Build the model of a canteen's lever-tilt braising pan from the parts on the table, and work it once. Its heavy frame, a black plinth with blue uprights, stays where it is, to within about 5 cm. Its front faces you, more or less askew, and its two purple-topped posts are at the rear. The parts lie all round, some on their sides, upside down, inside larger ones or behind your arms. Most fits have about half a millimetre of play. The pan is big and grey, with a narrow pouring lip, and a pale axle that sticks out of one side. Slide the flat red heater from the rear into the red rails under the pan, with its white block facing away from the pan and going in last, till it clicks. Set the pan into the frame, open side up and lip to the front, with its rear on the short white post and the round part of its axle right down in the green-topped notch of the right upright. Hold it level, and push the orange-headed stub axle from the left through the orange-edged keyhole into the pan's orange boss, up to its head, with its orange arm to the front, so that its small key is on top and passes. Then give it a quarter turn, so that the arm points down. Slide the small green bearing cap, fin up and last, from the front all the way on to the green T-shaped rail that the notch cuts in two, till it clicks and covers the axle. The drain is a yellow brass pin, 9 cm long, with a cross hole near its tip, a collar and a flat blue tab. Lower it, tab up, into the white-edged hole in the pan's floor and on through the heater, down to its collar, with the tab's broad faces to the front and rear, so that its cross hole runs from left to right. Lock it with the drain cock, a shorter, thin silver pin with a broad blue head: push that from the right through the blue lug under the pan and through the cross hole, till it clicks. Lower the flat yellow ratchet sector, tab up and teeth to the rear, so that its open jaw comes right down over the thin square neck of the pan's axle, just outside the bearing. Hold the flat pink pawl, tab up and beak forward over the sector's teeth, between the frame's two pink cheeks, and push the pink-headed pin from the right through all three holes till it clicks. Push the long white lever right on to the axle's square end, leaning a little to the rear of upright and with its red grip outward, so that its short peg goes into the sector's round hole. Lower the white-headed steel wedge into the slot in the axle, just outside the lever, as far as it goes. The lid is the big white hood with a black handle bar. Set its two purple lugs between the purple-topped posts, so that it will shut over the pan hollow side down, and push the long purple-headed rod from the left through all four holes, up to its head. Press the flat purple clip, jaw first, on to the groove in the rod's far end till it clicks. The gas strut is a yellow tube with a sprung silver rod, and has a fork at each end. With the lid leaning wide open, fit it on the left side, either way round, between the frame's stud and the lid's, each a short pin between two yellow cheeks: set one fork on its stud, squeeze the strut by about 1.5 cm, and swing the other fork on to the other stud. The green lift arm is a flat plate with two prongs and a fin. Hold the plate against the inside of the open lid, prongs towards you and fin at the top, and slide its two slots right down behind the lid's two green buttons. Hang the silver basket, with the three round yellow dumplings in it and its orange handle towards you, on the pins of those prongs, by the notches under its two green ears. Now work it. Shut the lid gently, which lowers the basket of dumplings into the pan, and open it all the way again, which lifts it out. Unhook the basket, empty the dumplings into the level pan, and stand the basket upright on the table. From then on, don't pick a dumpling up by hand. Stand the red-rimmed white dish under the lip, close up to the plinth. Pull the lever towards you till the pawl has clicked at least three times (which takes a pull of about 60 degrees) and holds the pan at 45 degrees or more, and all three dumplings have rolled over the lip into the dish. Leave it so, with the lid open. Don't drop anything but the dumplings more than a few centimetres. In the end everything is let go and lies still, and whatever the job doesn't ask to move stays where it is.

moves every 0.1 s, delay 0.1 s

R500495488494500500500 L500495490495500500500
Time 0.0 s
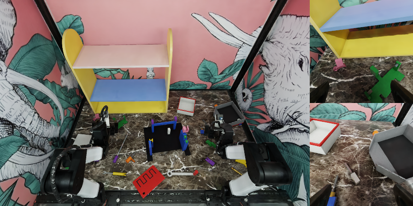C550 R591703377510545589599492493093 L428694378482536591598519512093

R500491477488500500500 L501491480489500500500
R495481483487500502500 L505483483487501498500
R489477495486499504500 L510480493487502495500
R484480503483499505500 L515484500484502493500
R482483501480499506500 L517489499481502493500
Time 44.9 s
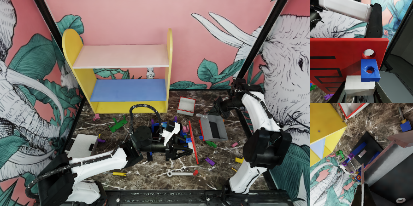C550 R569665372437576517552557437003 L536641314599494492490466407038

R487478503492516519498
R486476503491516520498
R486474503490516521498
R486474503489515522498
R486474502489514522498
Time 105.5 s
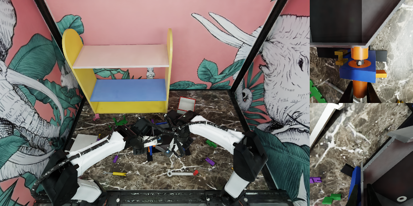C550 R533696339500600501428499570013 L487695338520593532515529406019

L504489516534497500490
L504490513531497500490
L504492510527498499490
L504492508523498499490
L504492508516499498490
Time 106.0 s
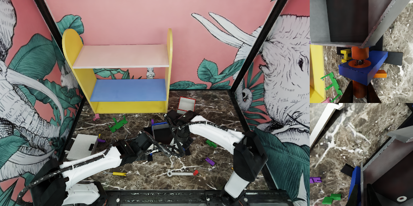C550 R533696339500600501428499570013 L487695339516581556512555417019

L504493508511499497490
L504493508509499496490
L504493508508499496490
L504493508508499496490
L504493508508499496490
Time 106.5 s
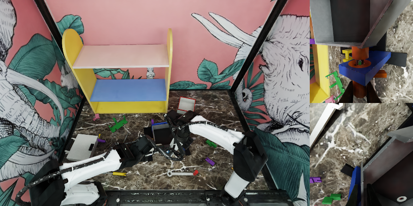C550 R533696339500600501428499569013 L487695339516578560512559420019

L504493508508499496490
L504493508508499496490
L504493508508499496490
L504493508508499496490
L504493508508499496490
L504493508508499496490
L504493508508499496490
L503495506506499497490
L501498502502500499490
L500500500500500500490
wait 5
R501497499
R502494498499500499500 L499499501
R502491498
R502489498
R503489497
R504488497
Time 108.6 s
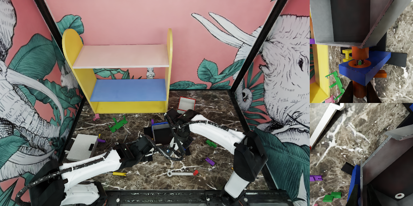C550 R533693339500600501428499569013 L487695339516578561512559420019

R505485496498501498500 L499500501500500500514
R507482495498502498500 L499500501500500500514
R515479498497510496500 L499500501501500500512
R519477505499519496500 L490504500500498505500
R525475510499526495533 L490504500500498505500
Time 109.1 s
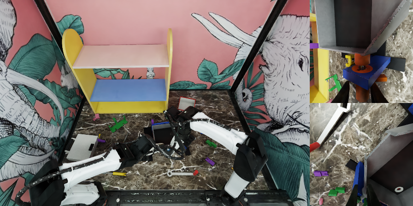C550 R535687338503600498431503572013 L489693339520577560514559420031

R530476514500530495533 L491504500500499505500
R535480511498530493518 L491507494492500504500
R537485508497530491500 L491510489483501503500
R535489508497529491500 L492510487476502501500
R534493509497529492500 L492511485471502500500
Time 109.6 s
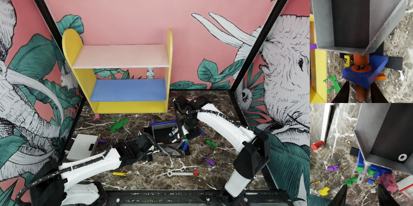C550 R543678344503600499458502591045 L489693339521581555514553417031

R533497509497529492500 L492510484469502500500
R533500510498529493500 L492510483467503500500
R532503510498529493500 L490510482467503501500
R532504510499529493500 L486512479466502503500
R532505510499529493500 L487511482469501503500
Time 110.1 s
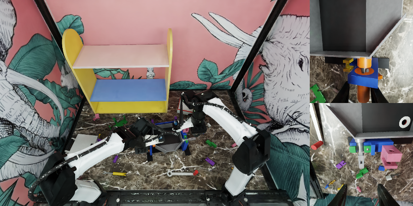C550 R553677349507600496493505600045 L491692340528592527515524404031

R532505509499529493500 L487509484470501503500
R532507509499529493500 L487509487472500503500
R532508509499529493500 L487508489473500502500
R532514511500529493500 L487507489480500503500
R531519513501529493500 L487506489486500504500
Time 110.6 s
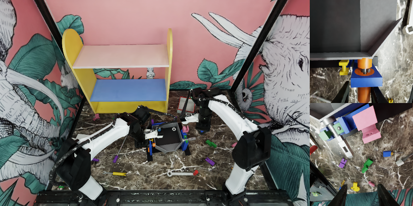C550 R564680354510599492533504594045 L491693340532595497515492402031

R531528513502528493500 L487506489492500505500
R531537512502527494500 L487506489493500505500
R524532509502521495500 L487506489493499505500
R523533506501518495500 L487506489493499505500
R522533503500515495500 L487506489494499506500
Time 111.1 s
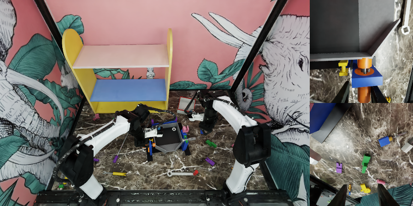C550 R572689357512599490558501581045 L491693340533594495515490402031

R523534499499514495500 L489506490494500505500
R520528499499511495500 L491505491495500505500
R516524498499508496500 L493504494497500504500
R513520497499505496500 L496502496
R512520495498504496500 L498501499
